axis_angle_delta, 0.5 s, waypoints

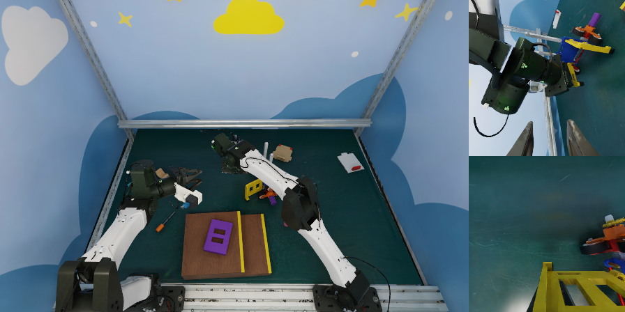R 462 40 89, 48 -3 -87, -5 -100 1, 17. L 327 166 222, 53 -80 -26, -32 10 -94, 32. Camera -126 36 892, 63 1 -78, 0 -100 -1

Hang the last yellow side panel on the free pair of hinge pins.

right position: 0.5 -1.3 -0.1; rotation: 0.72 -0.36 0.59 0.7; gripper: 0.0
left position: 0.0 0.0 0.0; rotation: 0.37 0.07 0.93 0.1; gripper: 3.2
